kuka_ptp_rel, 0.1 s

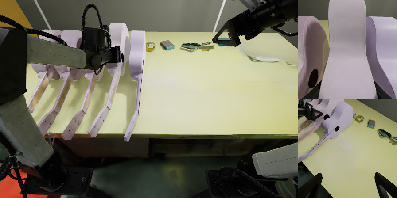R joints -2 82 98 -66 -29 -34, 349 -230 347, 58 46 -67, 66 -75 6, 93. L joints -15 105 65 13 -8 -7, 517 184 171, 89 -10 -44, -9 -100 4, 65. Camera -90 -1 549, 64 1 -77, 2 -100 0

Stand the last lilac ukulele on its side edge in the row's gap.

R: PTP_REL {A1 -0.01, A2 0.02, A3 0.03, A4 -0.05, A5 -0.04, A6 -0.03}
R: GRIP(94.0)
L: PTP_REL {A1 -0.04, A2 -0.19, A3 -0.13, A4 0.29, A5 0.04, A6 -0.03}
L: GRIP(23.5)
